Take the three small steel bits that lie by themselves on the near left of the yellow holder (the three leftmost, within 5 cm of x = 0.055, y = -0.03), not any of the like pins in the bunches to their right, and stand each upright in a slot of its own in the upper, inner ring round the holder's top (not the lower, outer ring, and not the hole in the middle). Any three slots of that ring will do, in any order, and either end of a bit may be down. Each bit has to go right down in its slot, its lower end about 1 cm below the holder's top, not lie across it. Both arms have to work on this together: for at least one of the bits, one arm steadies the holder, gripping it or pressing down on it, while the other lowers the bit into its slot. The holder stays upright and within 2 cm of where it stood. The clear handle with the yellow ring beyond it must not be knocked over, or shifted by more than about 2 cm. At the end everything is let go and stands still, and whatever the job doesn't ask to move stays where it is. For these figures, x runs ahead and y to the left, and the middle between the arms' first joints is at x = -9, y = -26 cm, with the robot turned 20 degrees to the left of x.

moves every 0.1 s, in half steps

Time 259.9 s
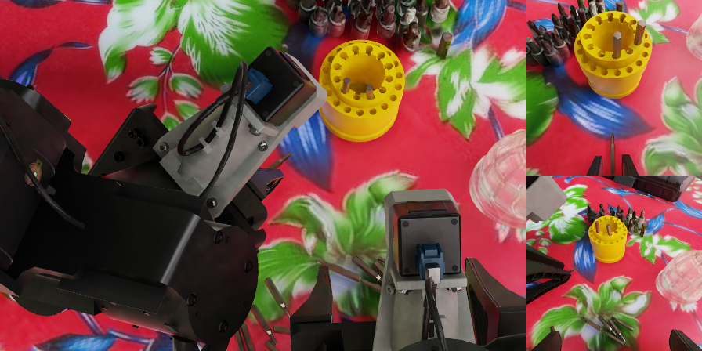C570 R518693307498552585600499503078 L500706327557567547563502422009

L498502499499500502484
L497502497
L497502497
hold
L504474495497500497498
L511444493497500495498
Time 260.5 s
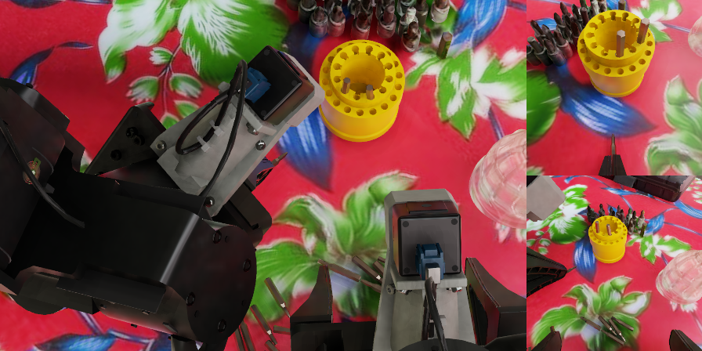C570 R518693307498552585600499503078 L499706327555569548562504422003

L523414488494500488498
L539416483491500480498
L535418485478490482498
L522426492467482494498
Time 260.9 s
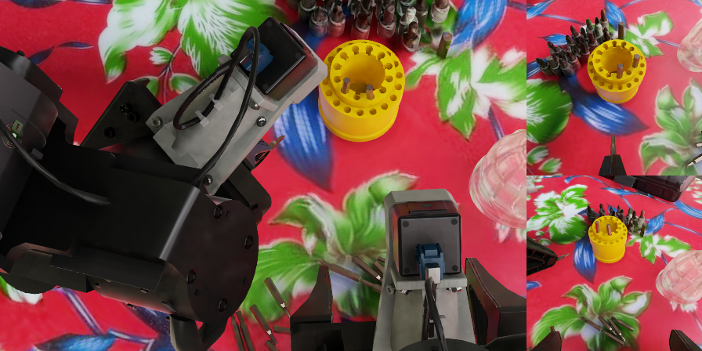C570 R518693307498552585600499503078 L499698327553571546564502423003

L526420493455474492498
L533416488449472487498
L530428488446470487498
L529434490446470490498
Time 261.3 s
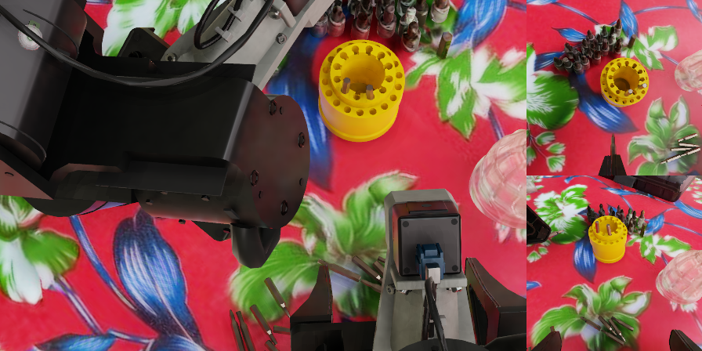C570 R518693307498552585600499503078 L500690328546580539573491433003

L529442493446470490498
L531446494446472490498
L528458494447472493498
L527464496447472496498
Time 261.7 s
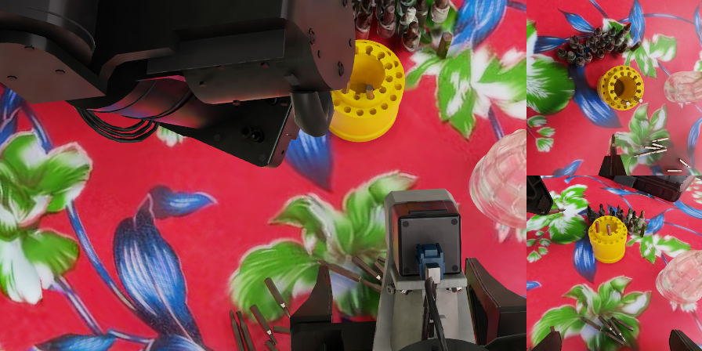C570 R518693307498552585600499503078 L503684330539589524585475453003

L528470497447474498498
L530472498448474497498
L531476497448474497498
L531476497448474497498
